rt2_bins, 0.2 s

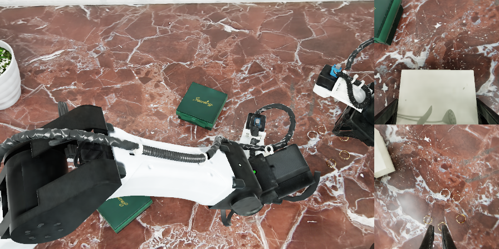R 289 -307 88, 23 34 -91, 81 -58 -1, 12. L 231 -125 32, 61 -13 -78, -22 -97 -1, 94. Camera -119 -12 727, 55 0 -83, -1 -100 0

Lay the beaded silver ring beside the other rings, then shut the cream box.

0 128 128 128 128 128 128 221 128 128 137 128 128 128 0
